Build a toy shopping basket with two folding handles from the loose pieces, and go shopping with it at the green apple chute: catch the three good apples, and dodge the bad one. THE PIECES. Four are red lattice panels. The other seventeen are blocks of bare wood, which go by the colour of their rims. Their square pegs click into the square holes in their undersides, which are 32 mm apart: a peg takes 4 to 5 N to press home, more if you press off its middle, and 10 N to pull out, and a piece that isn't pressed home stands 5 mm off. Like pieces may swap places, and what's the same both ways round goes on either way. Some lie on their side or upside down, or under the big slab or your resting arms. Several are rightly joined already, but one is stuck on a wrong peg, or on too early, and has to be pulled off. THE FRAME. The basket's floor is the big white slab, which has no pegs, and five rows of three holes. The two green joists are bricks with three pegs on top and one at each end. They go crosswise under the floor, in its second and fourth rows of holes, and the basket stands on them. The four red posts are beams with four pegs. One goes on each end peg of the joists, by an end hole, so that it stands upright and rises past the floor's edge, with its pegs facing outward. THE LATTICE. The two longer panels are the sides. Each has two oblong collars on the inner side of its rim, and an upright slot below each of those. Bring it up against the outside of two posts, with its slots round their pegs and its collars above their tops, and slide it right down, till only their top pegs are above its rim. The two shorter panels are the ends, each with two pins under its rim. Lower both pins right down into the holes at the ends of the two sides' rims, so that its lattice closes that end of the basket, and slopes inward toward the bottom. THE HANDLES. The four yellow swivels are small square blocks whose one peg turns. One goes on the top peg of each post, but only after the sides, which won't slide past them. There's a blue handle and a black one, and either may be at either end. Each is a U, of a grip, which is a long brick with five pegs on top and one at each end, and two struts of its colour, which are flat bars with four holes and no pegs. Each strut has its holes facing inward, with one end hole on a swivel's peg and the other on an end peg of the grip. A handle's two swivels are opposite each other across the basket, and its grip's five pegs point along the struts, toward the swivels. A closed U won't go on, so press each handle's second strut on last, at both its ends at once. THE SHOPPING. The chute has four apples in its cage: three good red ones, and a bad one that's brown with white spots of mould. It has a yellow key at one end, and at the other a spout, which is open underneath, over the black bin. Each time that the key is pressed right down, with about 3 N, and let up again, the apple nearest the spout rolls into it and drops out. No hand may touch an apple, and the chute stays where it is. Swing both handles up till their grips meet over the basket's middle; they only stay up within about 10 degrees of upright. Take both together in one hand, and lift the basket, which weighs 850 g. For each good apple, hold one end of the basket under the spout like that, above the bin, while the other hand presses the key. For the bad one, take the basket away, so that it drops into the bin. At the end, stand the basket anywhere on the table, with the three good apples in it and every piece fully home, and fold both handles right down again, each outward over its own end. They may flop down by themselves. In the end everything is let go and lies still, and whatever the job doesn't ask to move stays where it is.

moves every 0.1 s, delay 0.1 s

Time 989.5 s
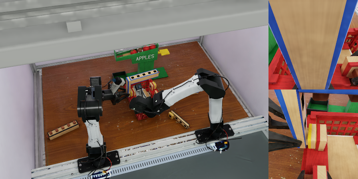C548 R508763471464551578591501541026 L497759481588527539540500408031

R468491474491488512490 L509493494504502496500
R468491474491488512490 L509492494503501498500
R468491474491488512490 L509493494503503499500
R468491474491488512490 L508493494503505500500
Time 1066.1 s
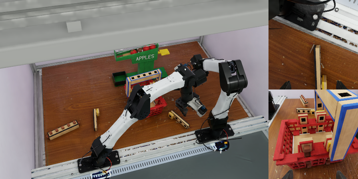C548 R554752490408534481481502598060 L574758446521597489422510438057

L483530506505497518500
L481526510505495517500
L480523513505494516500
L480522512505494516500
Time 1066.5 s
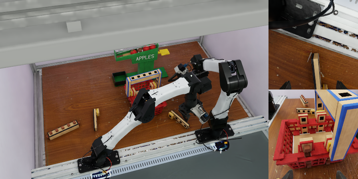C548 R554752490408534481480502598060 L577765443515598490419507441057

L478521511505494516500
L478519513505493515500
L478517515505492514500
L479516517506491513500
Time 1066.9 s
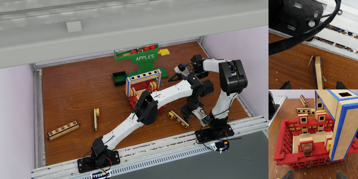C548 R554752490408534481480502598060 L579769443512599492419505442057

L479516517506491513500
L478515516505492513500
L478513515505493513500
L476512513504493513500
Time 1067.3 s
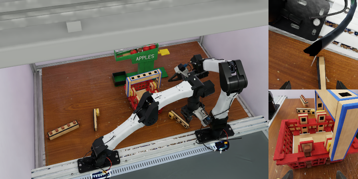C548 R554752490408534481480502598060 L580770444512599494420506441057

L474511512504493513500
L474511511503493513500
L474511512503493513500
L475509512504493512500
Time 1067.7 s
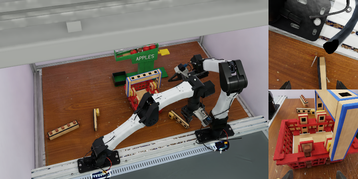C548 R554752490408534481480502598060 L580771445512599494420506441057

L475509512504493512500
L475510512504493512500
L476508513504493512500
L477506513504493511500
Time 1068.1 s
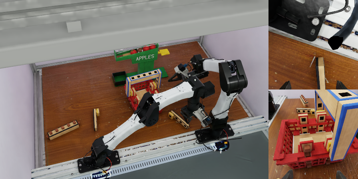C548 R554752490408534481480502598060 L580772444510599494420505441057

L477506513504493511500
L475509512503493512500
L475510512503493512500
L475510512503493512500
L475510512503493512500
L475510512503493512500
L475510512503493512500
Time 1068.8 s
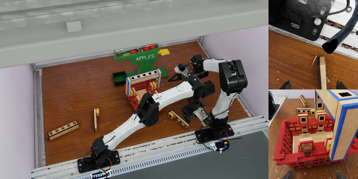C548 R554752490408534481480502598060 L580771445511599495420506440057

L477509511503494511500
L482507509503496509500
L488504508503497506500
L492502507502498504500
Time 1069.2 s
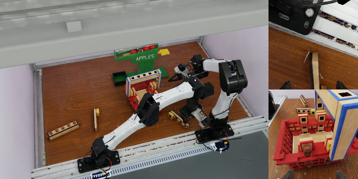C548 R554752490408534481480502598060 L576772445504600496422501438057

L493502507502498503500
L494502507502499502500
L495502507
L496500507
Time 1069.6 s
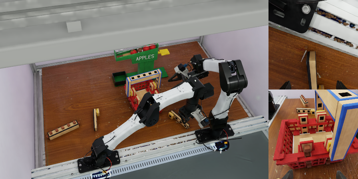C548 R554752490408534481480502598060 L575774445501600496422498437057

L499495508503499499500
L499495508503499499500
L498495508503499499500
L498495508503499499500
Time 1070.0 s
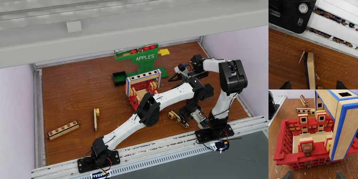C548 R554752490408534481480502598060 L575774445500600496422498437057

L498494508503499499500
L500490509503499498500
L500489509503499498500
L499489508503499498500
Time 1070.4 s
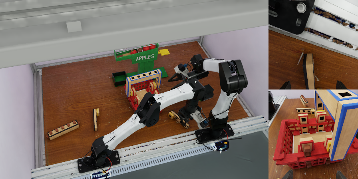C548 R554752490408534481480502598060 L575775445500600496422497437057

L497495507
L495497506
L496500508503498501500
L496504510504497502500
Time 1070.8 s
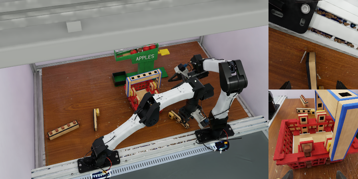C548 R554752490408534481480502598060 L575774445501600496422498437057

L496510511504496501500
L498514511505497500500
L499509510504497499500
L505498512506498496500
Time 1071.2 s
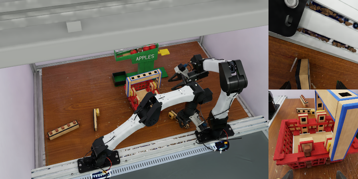C548 R554752490408534481480502598060 L572783444494600494424492436057

L508491513507498493500
L504494511506499495500
L503492510505499496500
L505489511505499495500
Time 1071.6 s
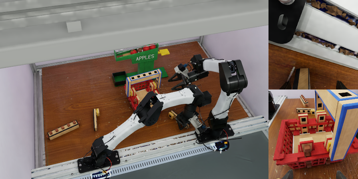C548 R554752490408534481480502598060 L572787445495600496424493435057

L505489510505499495500
L503492509504499496500
L502492509504499496500
L502491509504499496500
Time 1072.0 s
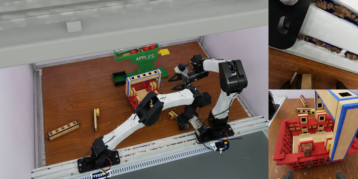C548 R554752490408534481480502598060 L573789445496600496424494435057

L502491509504499496500
L502490509504499497500
L502490509504499497500
L502490509504499497500
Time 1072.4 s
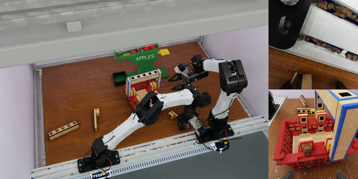C548 R554752490408534481480502598060 L573789445497600497424496435057

L501490508504499498500
L500490508503499498500
L500490508503499498500
L500490508503499498500
L500490508503499498500
L500490508503499498500
L500490508503499498500
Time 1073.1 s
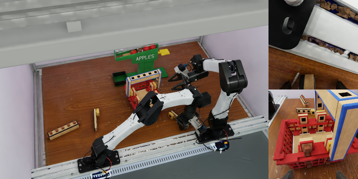C548 R554752490408534481480502598060 L574789446498600497424496435057

L500490506503500498500
L500491504
L501494501
L501497500
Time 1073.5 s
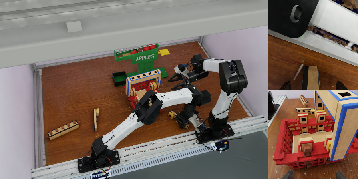C548 R554752490408534481480502598060 L573787448499600499425499434057

hold
hold
L500499499500500500460
L500499499500500500460
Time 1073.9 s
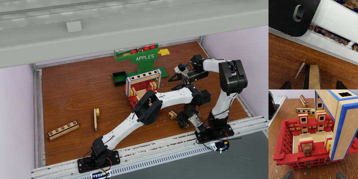C548 R554752490408534481480502598060 L574787448499600500425499434047

L500498499500500500463
L500499499500500500482
L500499499500500500485
L500499499500500500485
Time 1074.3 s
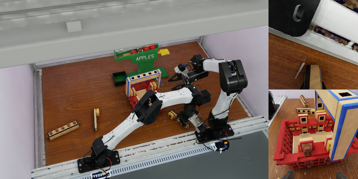C548 R554752490408534481480502598060 L574787448499600500425499434015

L500499499500500500485
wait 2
L500494499
L500490499
L500483499
L501476500
L501474500
L499479498
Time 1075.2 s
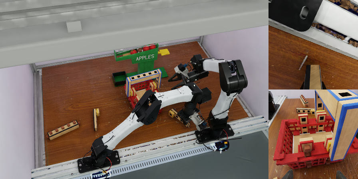C548 R554752490408534481480502598060 L575781448501600501425502434015

L495492497498500503490
L494503496498500505490
L494511496497500505490
L496512497498500504490
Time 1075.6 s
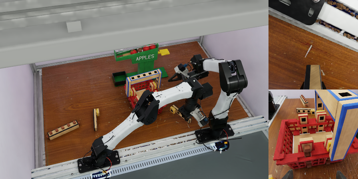C548 R554752490408534481480502598060 L575774448503600502425503434015

L498512498498500504490
L498512498498500503490
L499512498498500503490
L499514498498500503490
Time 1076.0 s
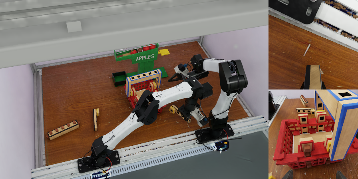C548 R554752490408534481480502598060 L574774448502600501425503434015

L499514499498500503490
L499514498498500503490
L499514498498500503490
L499514498498500503490
L499514498498500503490
L499514498498500503490
L499514499498500503490
L499513499498500503490
L499509499
L500503499
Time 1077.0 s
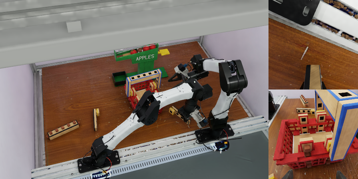C548 R554752490408534481480502598060 L574777448500600500425500434015

hold
hold
R498494499497501500512 L499496502503501500490
R496488498494501499511 L497492504505502501490
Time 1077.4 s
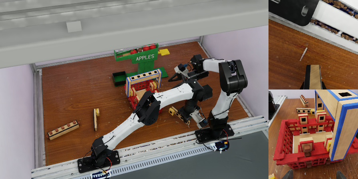C548 R554752490408534481481503598062 L574778448499600500425499434015

R495476496490503500506 L494485508510503502490
R494466496486503500500 L492476511515504501490
R492453492482504500500 L488465514520505501490
R490445488479504501500 L488453516524506500490
